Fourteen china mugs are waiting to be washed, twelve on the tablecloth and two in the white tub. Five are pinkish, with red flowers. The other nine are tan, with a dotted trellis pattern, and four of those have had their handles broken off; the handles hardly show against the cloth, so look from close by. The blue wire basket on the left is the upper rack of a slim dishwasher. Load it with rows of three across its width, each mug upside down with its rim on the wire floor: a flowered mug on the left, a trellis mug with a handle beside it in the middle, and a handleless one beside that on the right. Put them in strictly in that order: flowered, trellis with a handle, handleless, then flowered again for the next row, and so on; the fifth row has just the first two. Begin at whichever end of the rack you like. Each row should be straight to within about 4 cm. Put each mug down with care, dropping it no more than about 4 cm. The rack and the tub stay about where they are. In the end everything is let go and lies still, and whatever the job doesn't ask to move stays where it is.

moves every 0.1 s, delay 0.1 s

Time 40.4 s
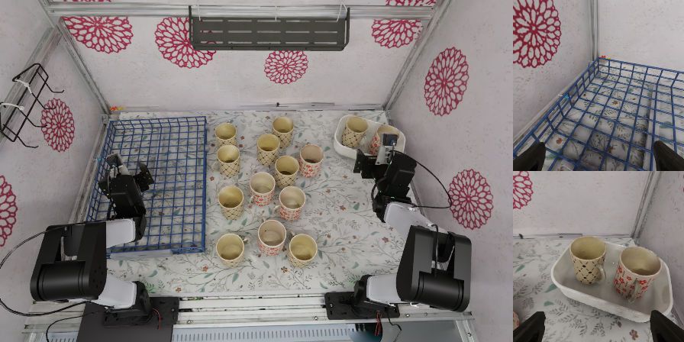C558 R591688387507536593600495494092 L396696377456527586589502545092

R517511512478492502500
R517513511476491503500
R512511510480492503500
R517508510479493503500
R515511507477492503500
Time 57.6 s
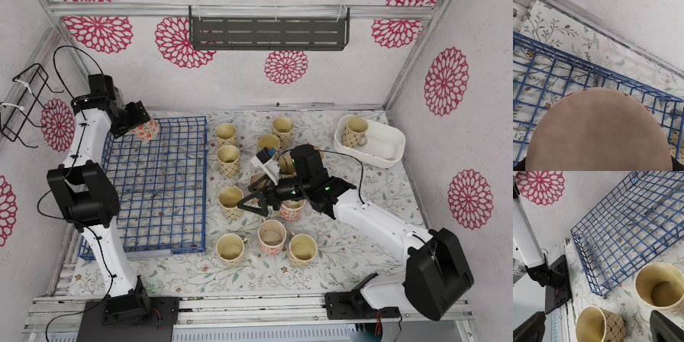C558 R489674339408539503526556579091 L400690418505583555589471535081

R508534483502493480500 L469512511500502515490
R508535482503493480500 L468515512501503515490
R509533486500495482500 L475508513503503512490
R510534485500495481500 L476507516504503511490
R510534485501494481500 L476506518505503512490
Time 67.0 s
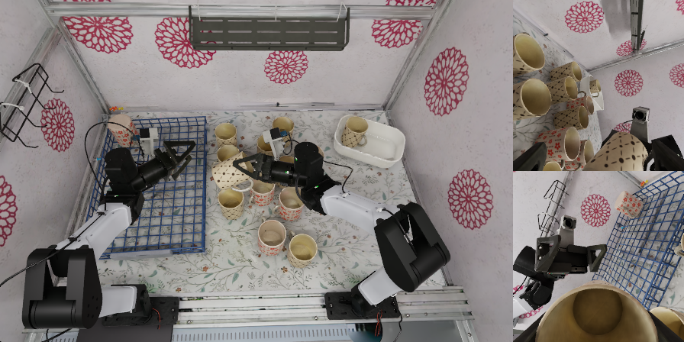C558 R486669363406512531524589539077 L456667373577511563528406482090

R510466521500512520490 L521499491500503487500
R511467518502511518490 L516501495499502489500
R511467515503510517490 L513506498497500490500
R511469515504510516490 L513512499496500491500
R511472514504509515490 L512517501494500493500
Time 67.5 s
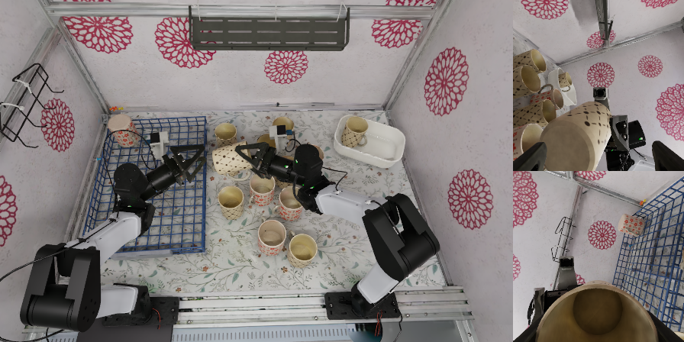C558 R487668371409502542514596526077 L465660366582493557511405472090

R510472510505507513490 L508520504493499495500
R510472508506506512490 L506520505493499496500
R510471507507506511490 L506521505493499497500
R510471508507506511490 L507523506492499497500
R509472508507507511490 L508524506492499497500
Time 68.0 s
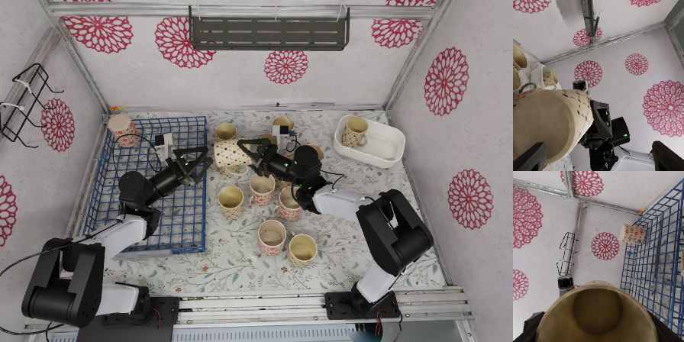C558 R488668375413499549509598519077 L469658363582484554503405469090

R509472507507506511490 L506525507492499498500
R509471504508505509490 L503526508491498499500
R509469502510503508490 L501527509491497500500
R508468500511502508490 L501527510490497501500
R507468499511502507490 L501528510490498502500
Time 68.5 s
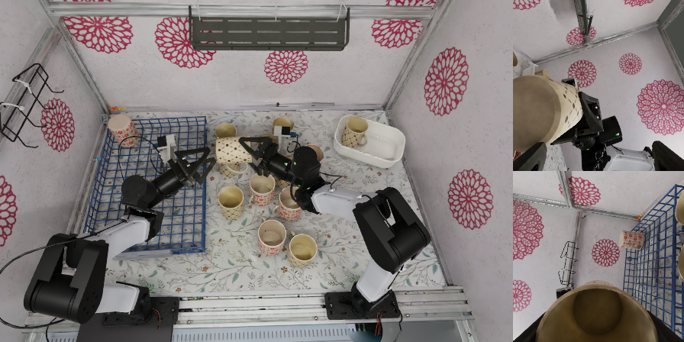C558 R488669377415498553507599514077 L470657362582481553499405468090

R507469499511502507490 L501528510490498502500
R506472499510502506490 L501527509491498502500
R505474498509501506490 L501521506493499502500
R505478498508501504490 L501511503496499501500
R504483498506501503490 L500503501
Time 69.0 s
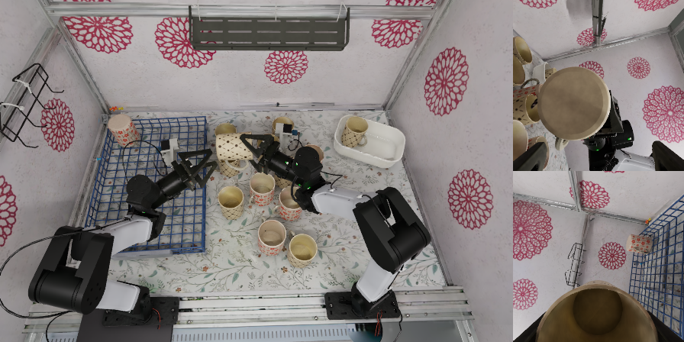C558 R489665377416492554503598520077 L470663364581486556500403475090

R502488497504500502490
R501492497
R501494498
R501498498
hold
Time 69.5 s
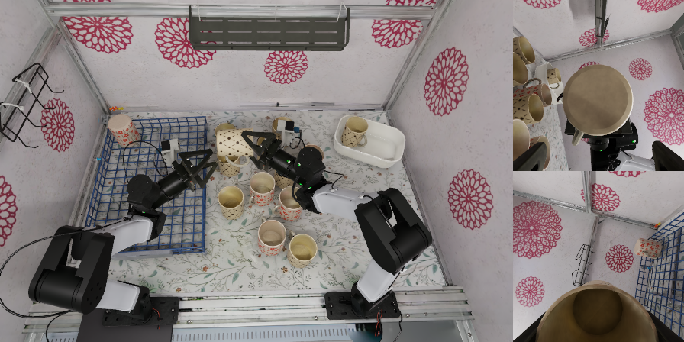C558 R490661377417487553500597524077 L470664365581486557500403476090

R500503500
R499503500
R499503500
R499503500
R499503500 L506500502
R499503500 L512500505500499501500
R499503500 L519500509
R499503500 L522498513
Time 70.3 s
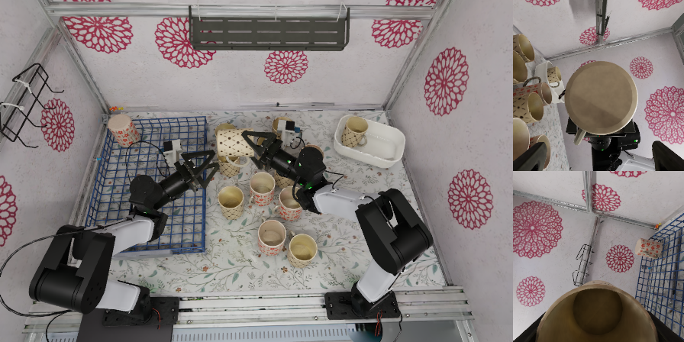C558 R490661377417486554500597524077 L473665364582487556501403476090

R499503500 L520494521
R499502501 L518491526501499500500
R499502501 L513489529
R499502501 L509489529
R500502501 L505491523
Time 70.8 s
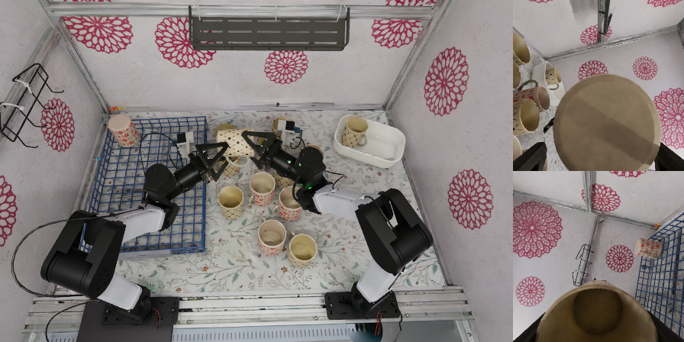C558 R490661377417487554500597524077 L480663371582488556502403476090

L503493519
L501495513
L500496509
L500496506
L500496506
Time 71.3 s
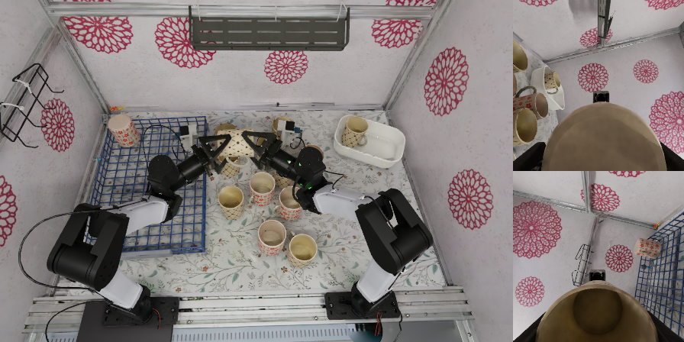C558 R490661377417487554500597524077 L482662375582488556502403477090

L500495506501500499460
L500495505502500499460
L500497505501500499460
L499497503501499499460
R504503492502497497516 L485501508501499504460
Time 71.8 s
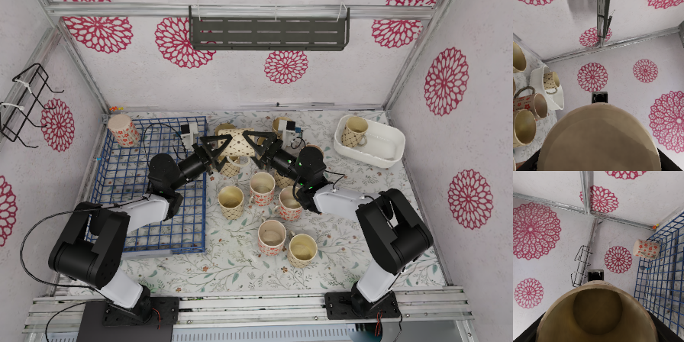C558 R491661377417487555501597524077 L482662376583488555501403477074

R511507486504495494516 L472504512500498509490
R515511479507491490515 L461508517500498514490
R519514477508490487500 L455507520500497517490
R516508477510489487500 L459505517501497518490
R505517478509486483500 L468498512504501520490
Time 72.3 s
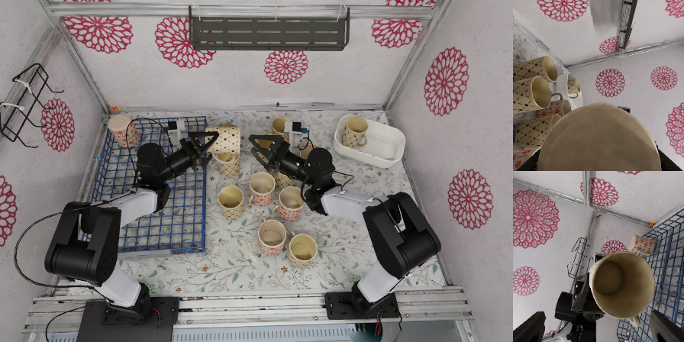C558 R496661374414488549505595532092 L469669384580503560515402484074

R497531482506484479500 L476492510507505523490
R492541485503484476500 L476491512508506525490
R491539488504483475500 L472494515507505527490
R492536488505483475500 L470501515505505527490
R493536488505483475500 L470511515502505528490
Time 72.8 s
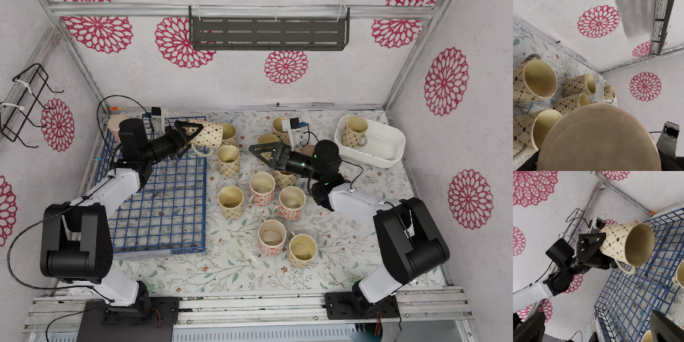C558 R496663369406499533516585551092 L456671393574525562543411485074

R494540486504483475500 L470518516500504528490
R495542485503483474500 L468519516499503528490
R496544484502483474500 L467515517500502528490
R497547484501483474500 L466511518501502528490
R497551482500483473500 L466508519502502528490
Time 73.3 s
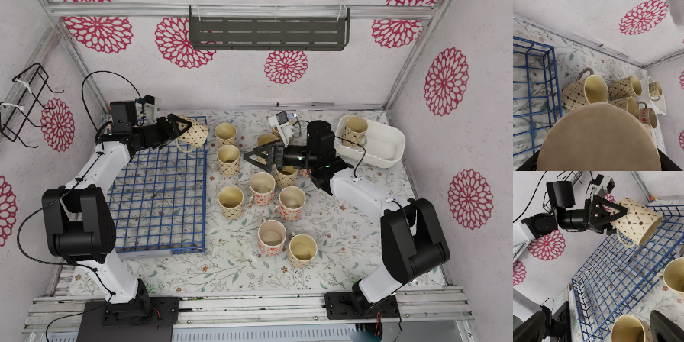C558 R493664368403517519525567570092 L442679402562552559570430488074

R498554481499484473500 L465508520501502528490
R498554478499483472500 L464508521501501528490
R498551476499483472500 L464508521501501528490
R499550477500484472500 L463509522501501528490
R501550476499484472500 L462508523501501528490
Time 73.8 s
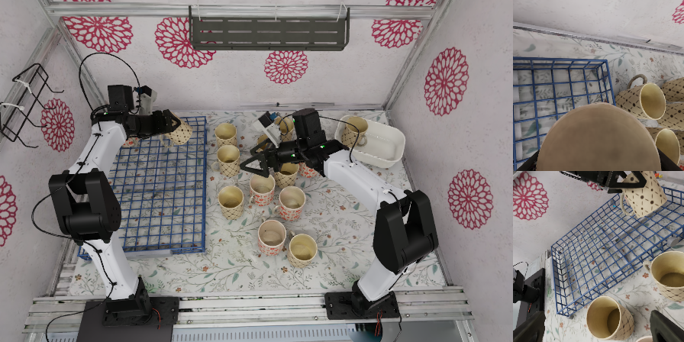C558 R491670367408539508527547584092 L429686412540571558590458489074

R504546477496488477500 L473502515501501520490
R506543478494490479500 L475506515501500517490
R507540478494491480500 L477510516502500515490
R504537480495490480500 L475515524503500515490
R504533481494492483500 L480509520504500511490
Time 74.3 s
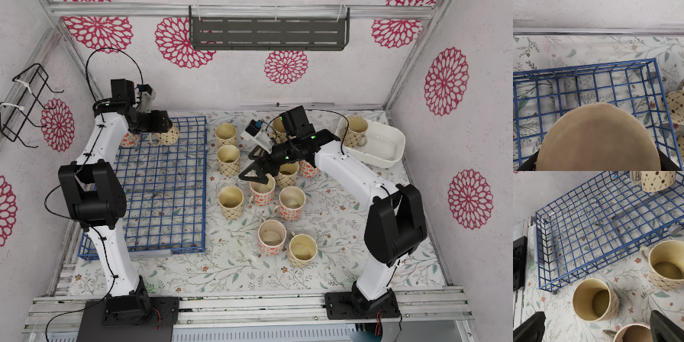C558 R490676364417556502524532592092 L418695418521581555598482490074

R504534480494492482500 L479510521504500511490
R506535480494492481500 L480507521505500510490
R505534480495491481500 L481504525507501510490
R506533480493492483500 L485500521507500508490
R507535479495491480500 L489499517507500506490
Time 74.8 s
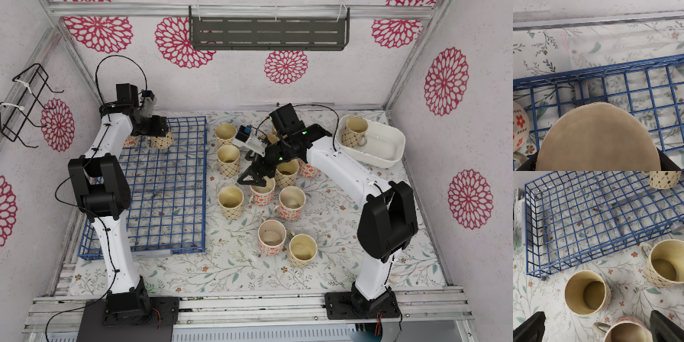C558 R489679363424565501519521596092 L412705423511585552599493490074

R506537478497489476500 L492499515507500504490
R504538476499487473500 L495498513506500502490
R506539475499486473500 L496497510505500501490
R511537477496490476500 L497497508504500500490
R514536478495492477500 L497497507504500500490
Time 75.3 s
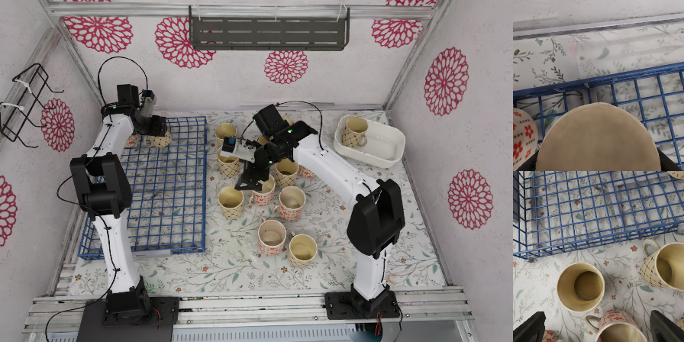C558 R485683361437578501509505599092 L410707426508584554599498489074

R515535479495492478500 L497497507504500500490
R512534478496491477500 L497497506504500500490
R512531479494492480500 L498497505
R512531479494493481500 L499497504
R514531479494493480500 L501497502
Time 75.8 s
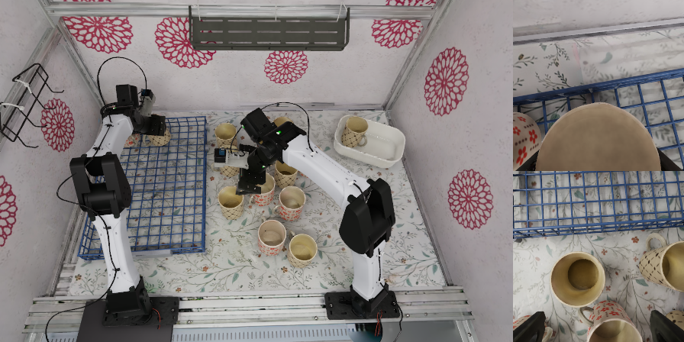C558 R485686360449586504500496600092 L409707427507583556599499489074

R514529479493495482500 L502498501
R513527480491496485500 L502498500
R514525481490498487500 L502498500
R515524482489499489500 L502498499
R514523482489499489500 L502498499
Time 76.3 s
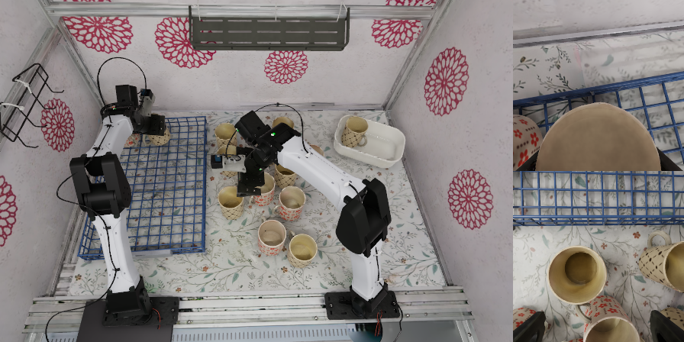C558 R485688359455589506496491600092 L408707428507582557599499490074

R513523481489499490500 L502498499
R512521482489499490500 L502498499
R511515484491499492500 L502498499
R509508486493500494500 L502498499
R506502491496500497500 L502498499
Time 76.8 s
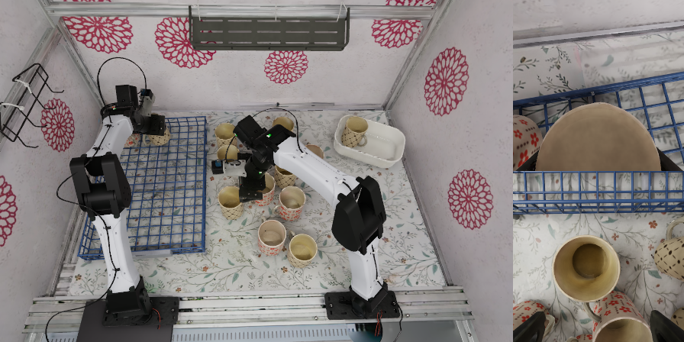C558 R487694357462592499494499600092 L408707428507582557599499490074

R504500495 L502498499
R502499498 L502498499
R501498499 L502498499
L502498499
R500498500 L501498499
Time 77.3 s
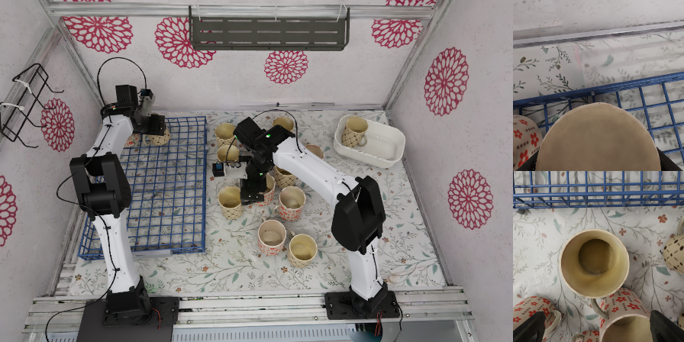C558 R489694355464593497494501600092 L409707428507582557599499489074

L501498499
L501498499
L501498499
L501498499
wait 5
R500498499
R500498499
R500498500
R496508502501500502500 L500499499499500500518
R492518504503500503500 L499499499500500500518
R488530503502501502500 L499499500500499500516
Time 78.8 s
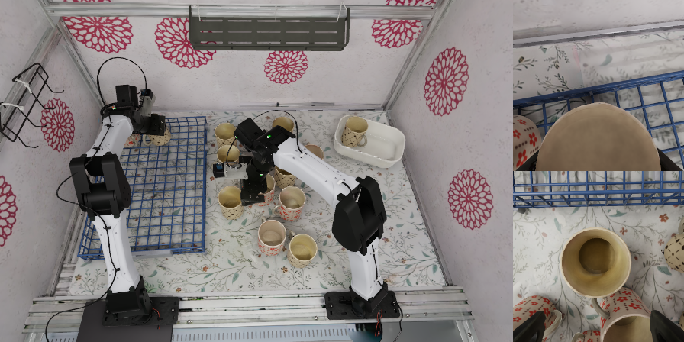C558 R489695355464593497494501600092 L409707428508582557599498489074

R484535503
R476533502501501502500 L497498496
R471533501501501500500 L496494491
R468528502 L496483483
R469527502499500498500 L495474476
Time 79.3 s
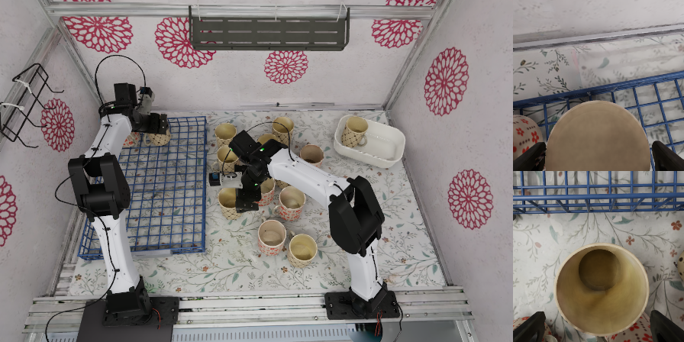C558 R483704353462592497494500600092 L409703427509581558599498488090

R478520505 L498473472498499498500
R487513507 L500477470497498495500
R494510507 L506490471496498491500
R495510508 L512501473495497487500
R495510508 L517507475494497484500
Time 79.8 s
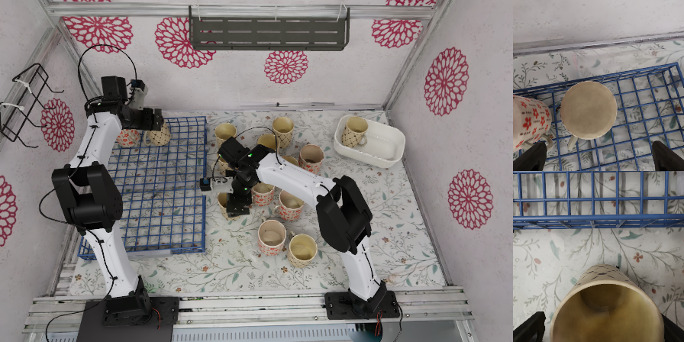C558 R478708352463593496494502600092 L411688418512579561599494488090

R495510508 L519507478495497482500
R497511506500500498460 L520503480496497482500
R499509503500500498460 L521499481498497482500
R498496501500500499460 L521495483499497482500
R497487500500500499460 L522495484500497481500
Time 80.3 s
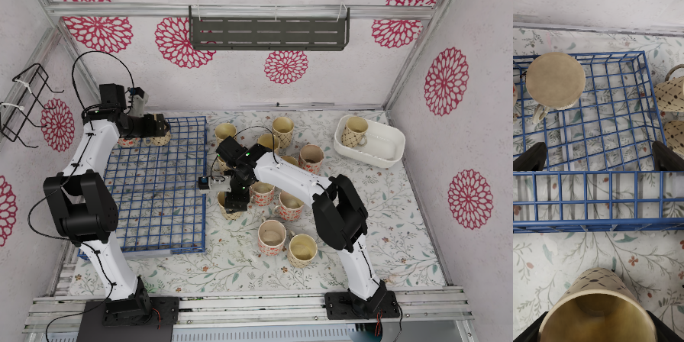C558 R477709353463593497494501600077 L419687408526578557596474491090

R498472501498502502460 L522495485500497482500
R500458502496503506490 L523497486499497482500
R500457501497503508490 L517499491499498486500
R500453502493505514490 L517498491499498486500
R504449503490508518490 L520498489499498485500
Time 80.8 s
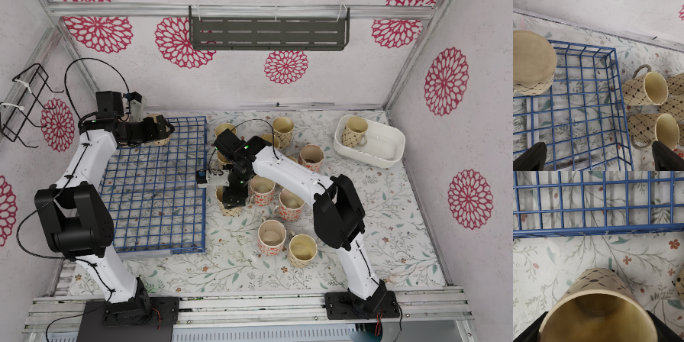C558 R476703355463593496497503600078 L425682402538571559590456495090

R505447505488511523490 L523498485499498483500
R502445506489512527490 L526496484500498482500
R499444504490511530490 L526494485500498482500
R497445501490510531490 L526493486500498482500
R496446501490510532490 L525493487500498482500
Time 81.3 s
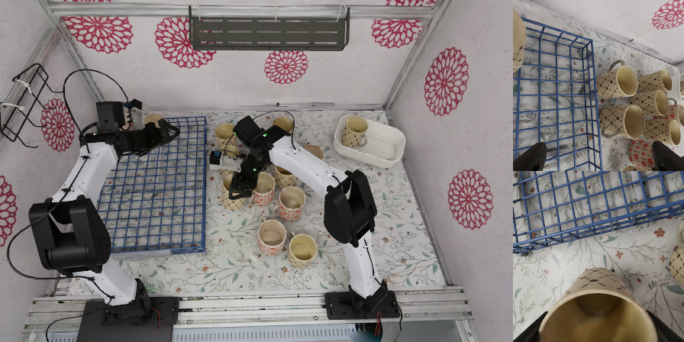C558 R481697359448585490513520597078 L433679394550563560580439498090

R495446503491510533490 L525494487500498481500
R496445504491510533490 L525494486500498481500
R495442506492510534490 L525493486500499481500
R495439506493510535490 L525492487500499481500
R496438506494509535490 L525491488500498481500
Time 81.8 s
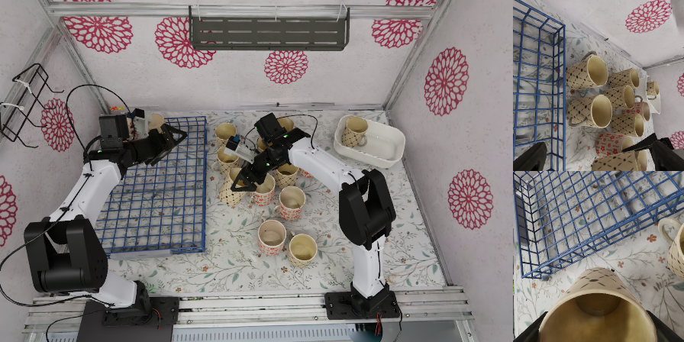C558 R483694362429570490524538589078 L441676387559552561566425500090

R497436506494509535490 L524491487500498482500
R497435507495509535490 L524491487500498482500
R499434507496508535490 L523490487500498482500
R500432507497508535490 L523490488500498481500
R501430507499508535490 L522491488500497481500
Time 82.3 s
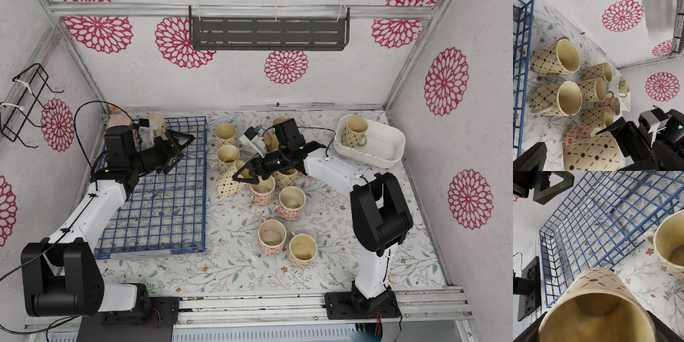C558 R485688367411546499531561573078 L451671379568537563547412501090

R502429507500508534490 L522490488500497481500
R503427506501507534490 L521489488500497482500
R505425507502508533490 L520488489501496482500
R507424506503508533490 L519488489501495482500
R509426505505508531490 L517490491501495483500
